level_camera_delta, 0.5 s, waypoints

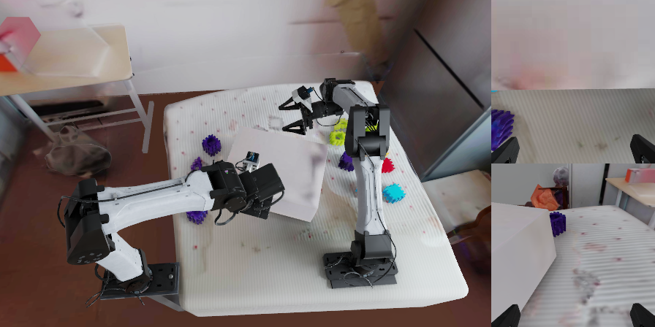R 129 772 668, -96 26 -7, -7 2 100, 95. L -4 710 330, 10 91 41, 96 2 -28, 95. Camera 865, 0 85 53, 100 1 0

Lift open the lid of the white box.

R475494498505501498500 L507530502486502501500
